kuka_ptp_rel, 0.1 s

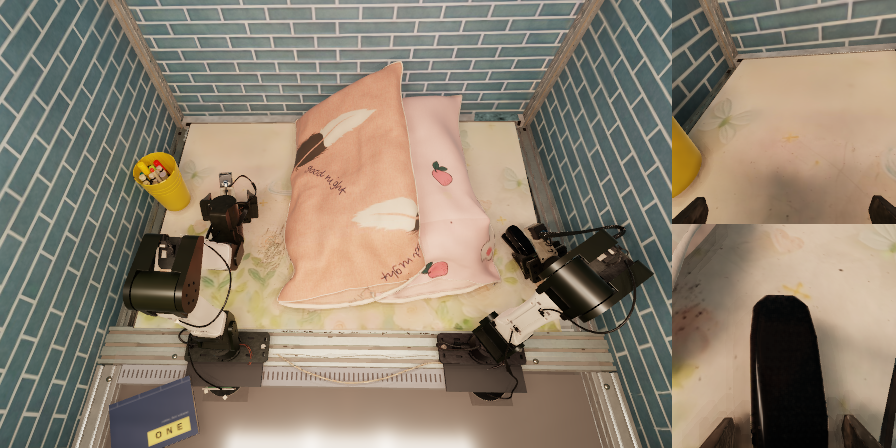R joints -57 94 33 -9 -49 -78, 254 -467 19, 75 22 -62, 40 -90 18, 64. L joints -3 89 21 46 -18 4, 383 335 96, 91 26 -34, 21 -96 -18, 96. Camera -179 18 931, 49 3 -87, 1 -100 -2

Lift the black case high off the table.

R: PTP_REL {A1 -0.55, A2 -1.01, A3 0.59, A4 -2.06, A5 -0.07, A6 -0.89}
R: GRIP(24.6)
L: GRIP(71.9)
